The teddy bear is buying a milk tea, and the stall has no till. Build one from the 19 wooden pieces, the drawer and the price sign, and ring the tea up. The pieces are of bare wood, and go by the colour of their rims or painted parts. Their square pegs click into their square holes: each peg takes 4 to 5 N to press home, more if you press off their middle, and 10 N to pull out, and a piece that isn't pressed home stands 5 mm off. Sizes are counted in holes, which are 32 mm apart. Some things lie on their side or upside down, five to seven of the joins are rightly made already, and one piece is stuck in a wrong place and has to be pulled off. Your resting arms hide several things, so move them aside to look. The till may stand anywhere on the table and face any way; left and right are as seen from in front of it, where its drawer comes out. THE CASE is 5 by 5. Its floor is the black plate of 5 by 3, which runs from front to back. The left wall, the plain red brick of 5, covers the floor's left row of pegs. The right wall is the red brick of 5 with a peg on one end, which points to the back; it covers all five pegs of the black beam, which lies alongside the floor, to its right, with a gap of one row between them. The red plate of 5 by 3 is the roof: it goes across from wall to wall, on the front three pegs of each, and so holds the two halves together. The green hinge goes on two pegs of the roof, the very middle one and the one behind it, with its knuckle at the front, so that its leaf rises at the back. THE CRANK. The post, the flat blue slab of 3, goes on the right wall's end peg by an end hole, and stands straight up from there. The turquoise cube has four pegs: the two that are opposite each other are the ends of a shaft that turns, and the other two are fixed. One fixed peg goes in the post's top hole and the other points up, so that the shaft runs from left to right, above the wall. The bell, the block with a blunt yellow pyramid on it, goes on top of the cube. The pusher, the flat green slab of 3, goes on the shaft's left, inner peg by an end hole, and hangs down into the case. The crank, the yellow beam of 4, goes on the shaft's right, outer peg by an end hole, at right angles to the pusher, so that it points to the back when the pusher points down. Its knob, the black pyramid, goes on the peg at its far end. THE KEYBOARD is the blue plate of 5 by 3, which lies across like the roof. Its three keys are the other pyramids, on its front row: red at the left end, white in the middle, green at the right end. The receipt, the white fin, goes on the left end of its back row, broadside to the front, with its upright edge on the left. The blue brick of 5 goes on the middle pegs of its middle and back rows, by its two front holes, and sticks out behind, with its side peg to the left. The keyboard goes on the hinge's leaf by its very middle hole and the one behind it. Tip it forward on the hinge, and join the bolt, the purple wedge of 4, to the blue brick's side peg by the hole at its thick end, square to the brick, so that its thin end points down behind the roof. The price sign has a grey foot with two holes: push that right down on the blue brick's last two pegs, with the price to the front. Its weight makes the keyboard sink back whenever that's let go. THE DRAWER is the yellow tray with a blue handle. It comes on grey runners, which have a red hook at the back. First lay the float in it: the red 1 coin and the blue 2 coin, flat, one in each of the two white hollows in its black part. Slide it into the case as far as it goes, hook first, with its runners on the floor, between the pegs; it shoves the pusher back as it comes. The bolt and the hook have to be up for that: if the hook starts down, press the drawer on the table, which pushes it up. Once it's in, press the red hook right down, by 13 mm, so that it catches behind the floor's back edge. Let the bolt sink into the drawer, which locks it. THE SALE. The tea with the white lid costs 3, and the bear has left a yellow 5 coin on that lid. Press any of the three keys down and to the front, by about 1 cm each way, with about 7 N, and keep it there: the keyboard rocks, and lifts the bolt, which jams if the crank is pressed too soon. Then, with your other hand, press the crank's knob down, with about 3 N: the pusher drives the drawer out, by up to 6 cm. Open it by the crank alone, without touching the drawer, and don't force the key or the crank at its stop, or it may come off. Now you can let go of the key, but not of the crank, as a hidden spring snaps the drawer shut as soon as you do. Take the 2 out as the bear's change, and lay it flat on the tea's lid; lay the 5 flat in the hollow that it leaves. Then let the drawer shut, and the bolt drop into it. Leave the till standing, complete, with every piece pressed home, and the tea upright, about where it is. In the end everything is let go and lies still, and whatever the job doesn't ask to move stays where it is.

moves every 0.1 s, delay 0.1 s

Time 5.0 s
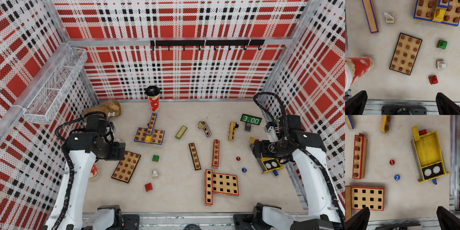C550 R601668340502594533600500494093 L439664338499594534600501500092

hold
hold
L505499512500502500460
L510498523500505500460
L516498536500507500477
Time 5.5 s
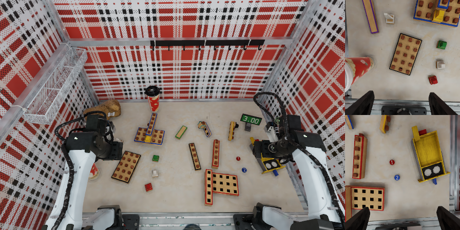C550 R601668340502594533600500494093 L439663339500594534600500500063

L520500542500508500500
L517500537501507500500
L519501537503506500500
L521502537503507500500
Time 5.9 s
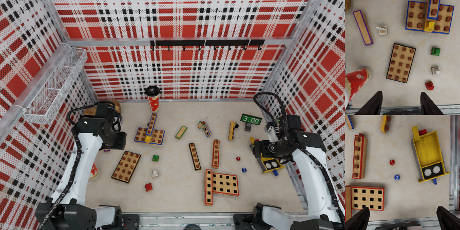C550 R601668340502594533600500494093 L444663350502595532600500493051

L525504542502508500500
L518504532502505500500
L519506531502505500500
L523507530502506500500
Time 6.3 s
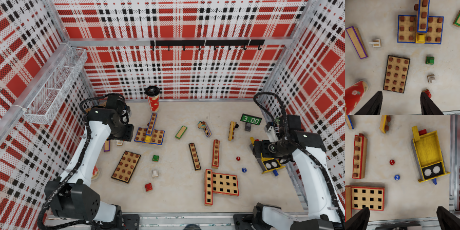C550 R601668340502594533600500494093 L450664360504595532599500486051

L529508538502507500500
L532513540502507500500
L532515538501507500500
L533515537502507500500
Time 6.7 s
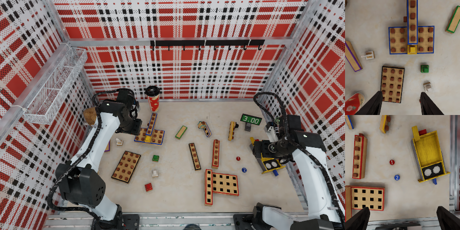C550 R601668340502594533600500494093 L460667371507595532598500478051

L534516535502507500500
L535518533502507500500
L536520532502507500500
L537521530502506500500
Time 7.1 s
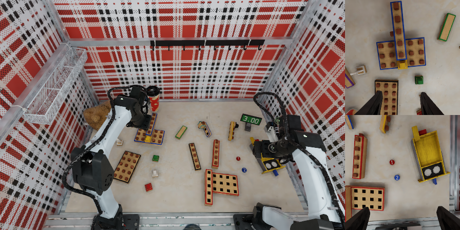C550 R601668340502594533600500494093 L468671379509594531596500472051

L537523529502506500500
L538524527502506501500
L527518520501504501500
L527519518501504501500
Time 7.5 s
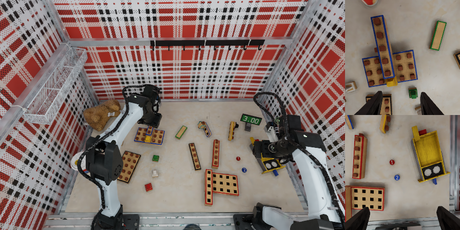C550 R601668340502594533600500494093 L479677387512594531594500465051

L529522518501505500500
L535526520502506500500
L540533519501507501500
L540535517501507501500
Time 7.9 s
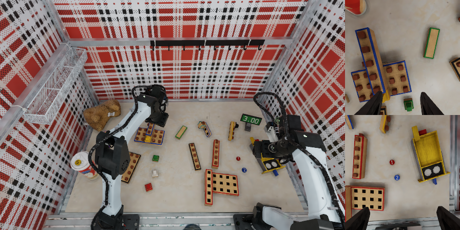C550 R601668340502594533600500494093 L488682392514594531592499461051

L540534517501506501500
L538533515502506500500
L538534514502505500500
L537535511501505500500
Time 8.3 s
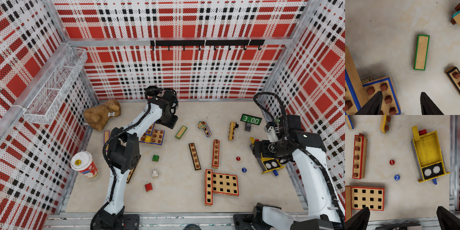C550 R601668340502594533600500494093 L499692396516594529589499454051

L527527509501504500500
L523527507501503501500
L519526505501503501500
L520526506502503500500
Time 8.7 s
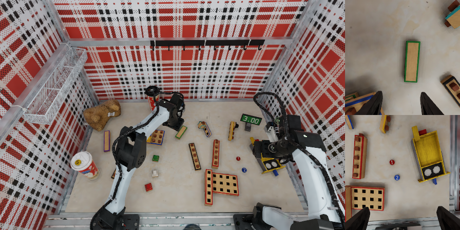C550 R601668340502594533600500494093 L507699398517594529587499450051

L519527504501503501500
L517525503
L512523503
L508521503
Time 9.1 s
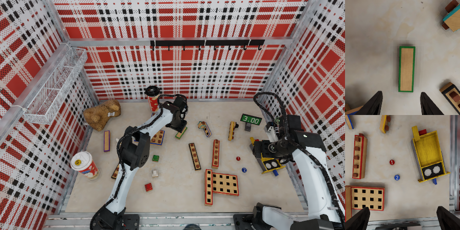C550 R601668340502594533600500494093 L511703398518594529586499449051

L506520502
L505521501
L504525499
L502529497
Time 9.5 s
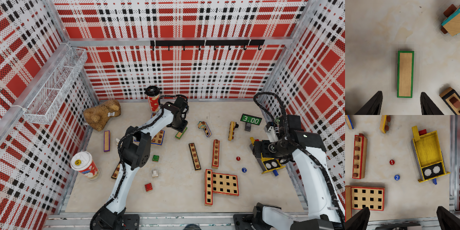C550 R601668340502594533600500494093 L512704400519593531586499448051

L502527496
L502525496
L502522497
L502521496
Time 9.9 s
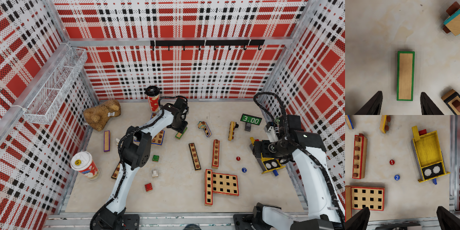C550 R601668340502594533600500494093 L512706400519593531586499448051

L501519496498501502500
L500515497
L501512498
L500511497
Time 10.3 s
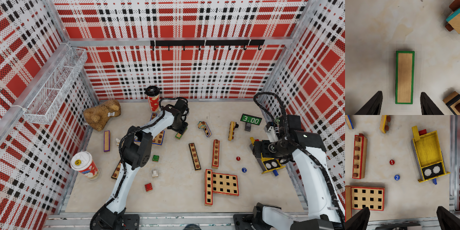C550 R601668340502594533600500494093 L513708399519593530586499448051

L500512497
L500512497
L500511497
L500511497
L500511497
L500511497
L500511497
L500510497
L501509497
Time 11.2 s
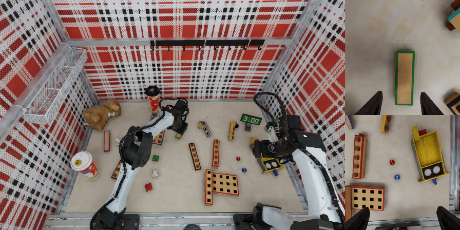C550 R601668340502594533600500494093 L513710399519594530586499448051

L500505498
hold
hold
hold
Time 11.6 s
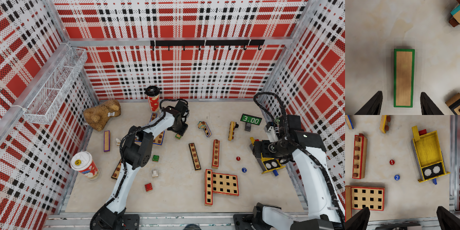C550 R601668340502594533600500494093 L513711399519594529585499448051

hold
L501503499
L503506498
L502509498
L502511499
L501511501
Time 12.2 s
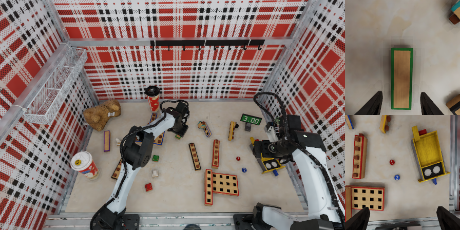C550 R601668340502594533600500494093 L513713398518594529585499447051

L500510502
L500508502
L500508502
L500508502
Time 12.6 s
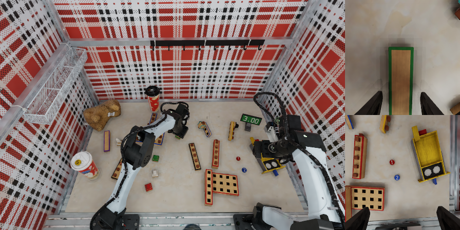C550 R601668340502594533600500494093 L513716398518594529585500447051

L500509501
L499509501
L499506501
L500503501
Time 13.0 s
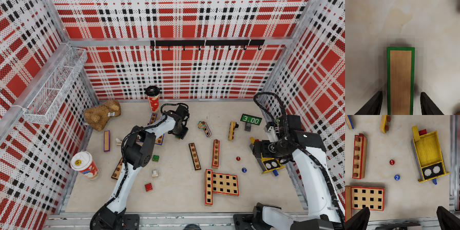C550 R601668340502594533600500494093 L513718398518594529585500447051

hold
hold
hold
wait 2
L499501501499499501467
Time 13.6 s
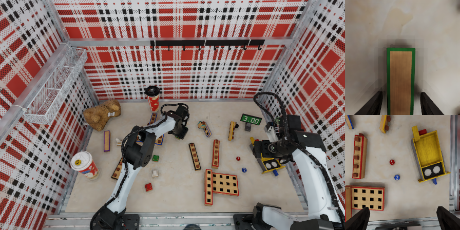C550 R601668340502594533600500494093 L513718398518594529585500447051

L499501501499500500467
L500500501500500500483
L500499500499500500488
L501499500499500500488
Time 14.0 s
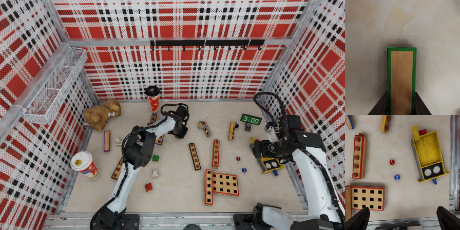C550 R601668340502594533600500494093 L513719398518594529585500448031

L501499500499500500488
hold
hold
hold
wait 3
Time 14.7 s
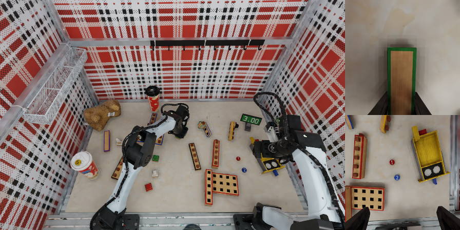C550 R601668340502594533600500494093 L513719398517594529585500448031

hold
L500490500
L500481501
L503468493501501500490
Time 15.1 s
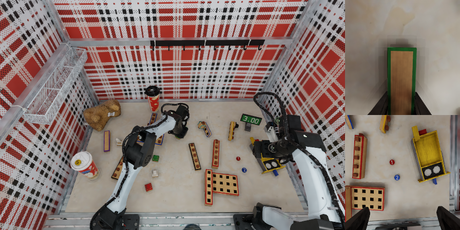C550 R601668340502594533600500494093 L513718398517594528585500448031

L506458484502503499490
L507457471502504499490
L508450464503505498490
L507447463504505497490
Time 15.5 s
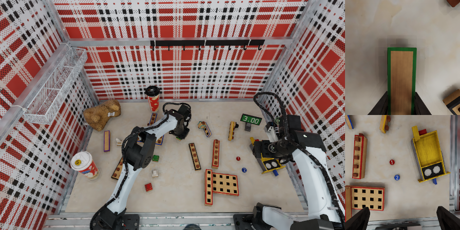C550 R601668340502594533600500494093 L515712390516596524583500444031

L504458478505503497490
L501467476504503497490
L498474470503504498490
L498474461503505498490
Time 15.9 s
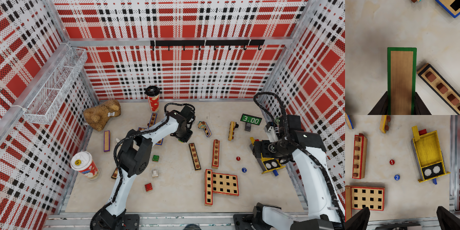C550 R601668340502594533600500494093 L517705381517596524580500440031

L502471475505504496490
L503469477507504495490
L500472475507504495490
L495476464505504496490
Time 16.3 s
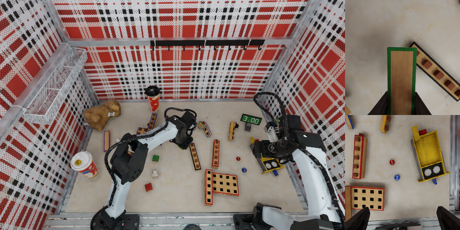C550 R601668340502594533600500494093 L517702370518596522577500436031

L498477477506503495490
L499478477506503494490
L497481475506504494490
L492484465505505496490
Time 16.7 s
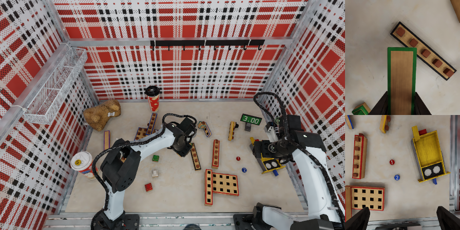C550 R601668340502594533600500494093 L515700359519596521574500432031

L496483476505503495490
L497484477506504494490
L493489475506503494490
L487493466505504496490
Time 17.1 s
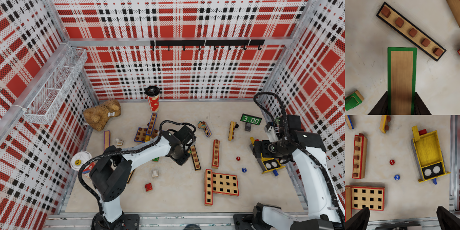C550 R601668340502594533600500494093 L512699348520596520570500429031

L493489477505503495490
L494491479506504494490
L491496478506503494490
L484501469504504496490
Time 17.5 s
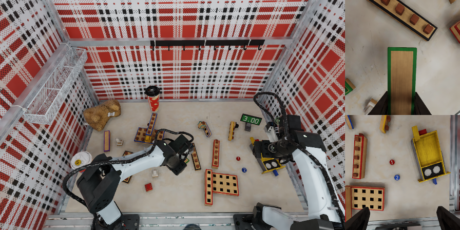C550 R601668340502594533600500494093 L507701336522596519566500425031

L491496479505503496490
L492498482505503495490
L489503481505503494490
L483509473505504495490
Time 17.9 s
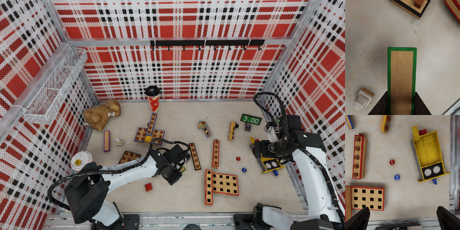C550 R601668340502594533600500494093 L503703328523596518563500422031

L489503481505503495490
L494503488505503494490
L496505494505502494490
L493509491504502495490
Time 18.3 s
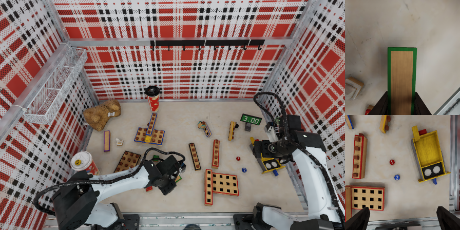C550 R601668340502594533600500494093 L498707320524596517559500420031

L495507491504502495490
L499502495505502495490
L502502500505501494490
L503502503505500494490
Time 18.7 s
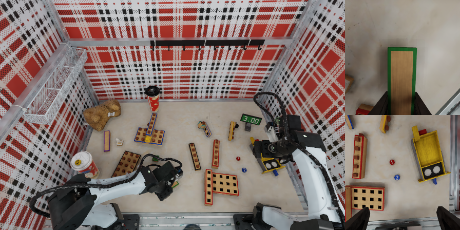C550 R601668340502594533600500494093 L495712315524596516557500418031

L503503504504499495490
L503503505504499495490
L504504505504500496490
L502507504504500496490
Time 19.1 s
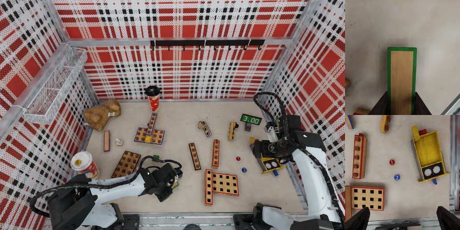C550 R601668340502594533600500494093 L495713316525595517557499418031

L501505503503500497490
L501502503503500497490
L503498504503500497490
L503498504503500497490
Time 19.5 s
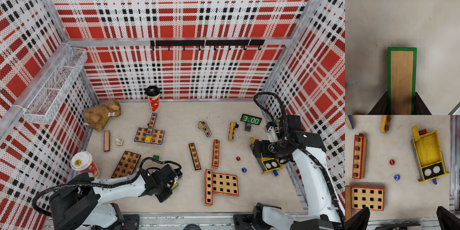C550 R601668340502594533600500494093 L495715315526595517557499418031

L502498504503500497490
L502497504503500497490
L502497504503500497490
L502497504503500497490
L502497504503500497490
L502497503503500497490
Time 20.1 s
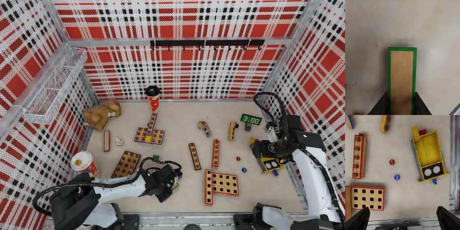C550 R601668340502594533600500494093 L495715316526595517557499418031

L502498503503500497490
L501498502503500498490
L500497502502500498490
L500497502
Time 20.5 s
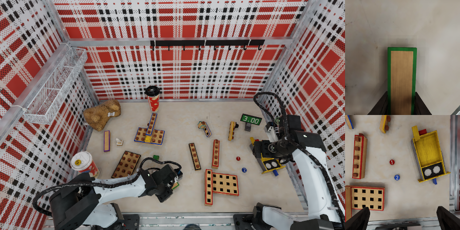C550 R601668340502594533600500494093 L495715316527595518557500418031

L500497502
L500497501
L500497501
L501497501
L501497501
L501497501
L500497501
L500497501
L500497501
L500498501
hold
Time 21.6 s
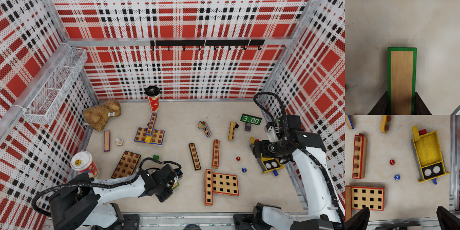C550 R601668340502594533600500494093 L496715316527594519557500418031

hold
L500500501
L500501500
L500503500
L500504500
L500505501
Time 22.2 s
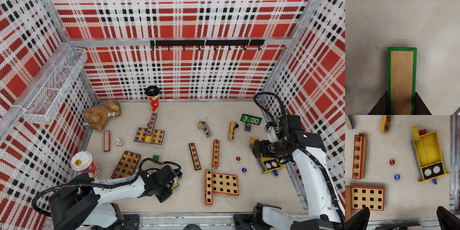C550 R601668340502594533600500494093 L495716316528594519557500418031

L500506501
L500506500
L500507500
L499506500500500501490
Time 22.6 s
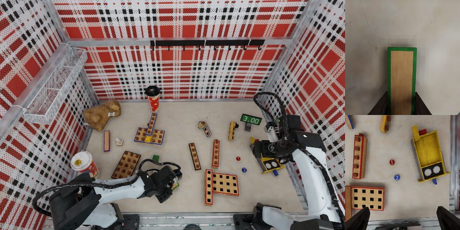C550 R601668340502594533600500494093 L496717316529594519557500418031

L499506500
L499504500
L499504500
L498504500
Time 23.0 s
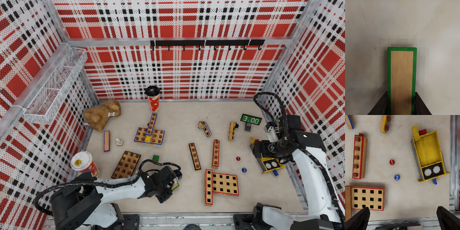C550 R601668340502594533600500494093 L496718316529594519557500418031

L498504500
L498504500
L498503500
L498503500
L498503500
L498503500
L498503500
L498503500
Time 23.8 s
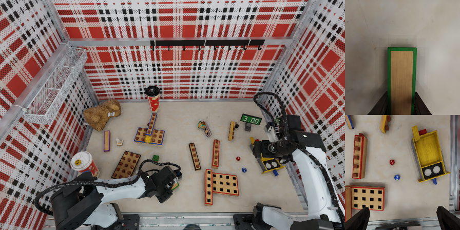C550 R601668340502594533600500494093 L496718316528594519557500418031

L499502500
hold
hold
hold
L500500500500499500517
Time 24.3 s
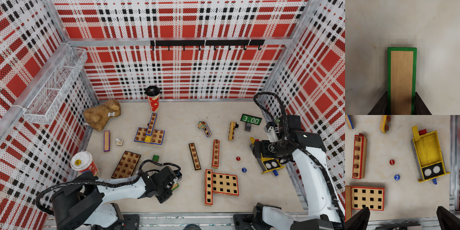C550 R601668340502594533600500494093 L495718316528594519557500418031

L500500500500499500517
L500500500500500500513
hold
hold
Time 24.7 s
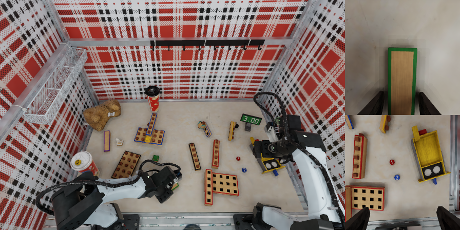C550 R601668340502594533600500494093 L495718316528594520558500418046

hold
L498491498
L496483497
L501468501500500498500
L508456506500501496500
L525451518500502493500
L534454524498503492500
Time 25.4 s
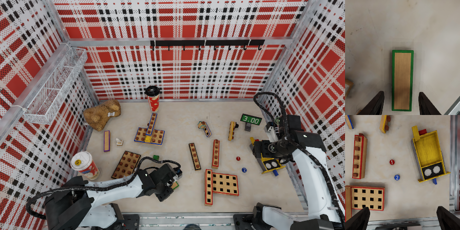C550 R601668340502594533600500494093 L498708319531592522558500418046

L535465525497504493500
L532474523497505494500
L529479520497505494500
L530478522498505493500
